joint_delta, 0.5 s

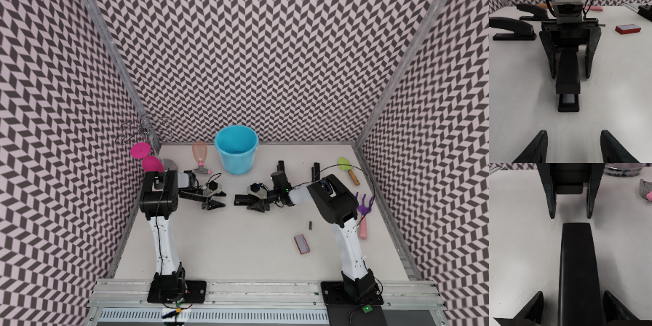R joints 29 132 70 17 -52 -38, 362 49 12, -1 90 -43, 100 1 -1, 60. L joints 3 127 73 -43 67 99, 360 168 35, -1 -93 -38, -100 1 1, 51. Camera -120 53 885, 64 2 -77, 1 -100 -2

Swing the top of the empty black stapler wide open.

R505423530362528489500 L473500481586502425501
